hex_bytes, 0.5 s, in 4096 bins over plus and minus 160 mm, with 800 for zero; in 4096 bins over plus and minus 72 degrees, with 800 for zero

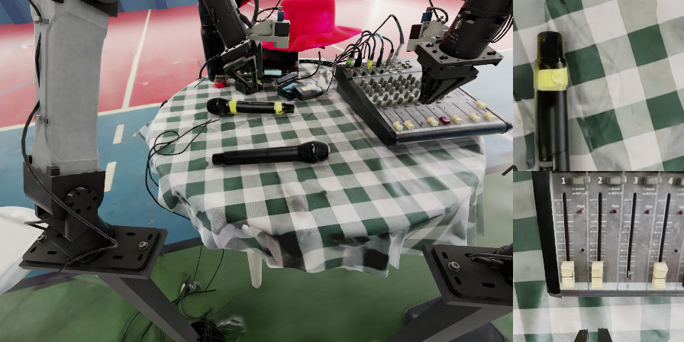R 308 212 412, -2 98 19, 99 0 10, 7. L -13 221 558, 38 92 -7, -13 -2 -99, 92. Camera 338, -3 68 73, 100 5 0

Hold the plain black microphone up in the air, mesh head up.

800800800800800800EEC954DC1804822763786000
